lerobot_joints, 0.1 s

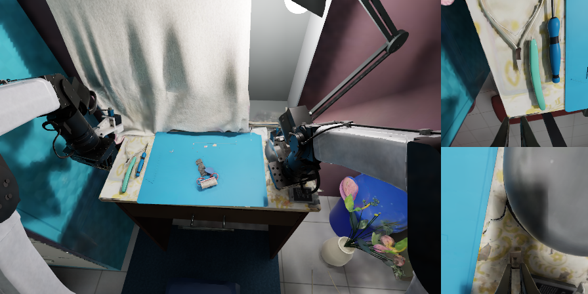R joints 13 110 66 -35 -1 -4, 363 -139 18, 18 7 -98, 30 -95 -1, 11. L joints 17 116 88 -63 1 29, 358 336 66, -2 -2 -100, -22 -98 2, 15. Camera 62 -7 570, 59 7 -80, 7 -100 -3
{"right_j1.pos": 13.4, "right_j2.pos": 109.8, "right_j3.pos": 65.9, "right_j4.pos": -35.3, "right_j5.pos": -1.2, "right_j6.pos": -4.0, "right_grip.pos": 12, "left_j1.pos": 16.7, "left_j2.pos": 116.0, "left_j3.pos": 87.7, "left_j4.pos": -63.4, "left_j5.pos": 0.8, "left_j6.pos": 29.1, "left_grip.pos": 15}

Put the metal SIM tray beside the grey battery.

{"right_j1.pos": 12.4, "right_j2.pos": 109.6, "right_j3.pos": 67.3, "right_j4.pos": -35.0, "right_j5.pos": -0.5, "right_j6.pos": -4.7, "right_grip.pos": 8, "left_j1.pos": 12.9, "left_j2.pos": 112.5, "left_j3.pos": 86.2, "left_j4.pos": -63.8, "left_j5.pos": 0.5, "left_j6.pos": 30.2, "left_grip.pos": 15}
